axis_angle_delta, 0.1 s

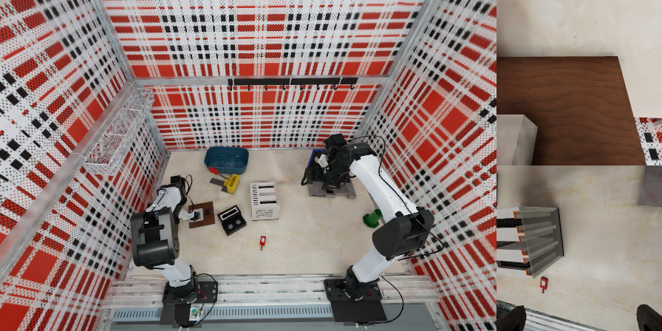R 330 -181 225, 17 33 -93, 0 -94 -34, 90. L 257 438 70, -5 50 -87, -99 -12 -1, 15. Camera -138 87 896, 65 -1 -76, -1 -100 0

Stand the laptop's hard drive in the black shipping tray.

right position: 0.2 -0.1 0.0; rotation: 0.02 -0.08 -1.00 0.8; gripper: 8.6
left position: 0.0 0.0 0.0; rotation: 0.73 -0.30 0.61 0.2; gripper: 0.0
